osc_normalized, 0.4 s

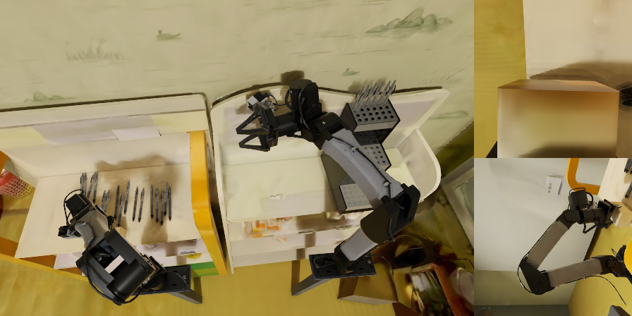R 276 7 400, -17 98 -12, 16 -9 -98, 84. L 145 504 47, 3 32 -95, 100 0 3, 61. Camera -139 44 976, 52 -3 -85, -8 -100 -2

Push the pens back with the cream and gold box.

[0.000, 0.000, 0.000, 0.000, 0.000, 0.000, -0.83, 0.000, -0.003, -0.001, -0.005, 0.005, -0.002, -0.09]
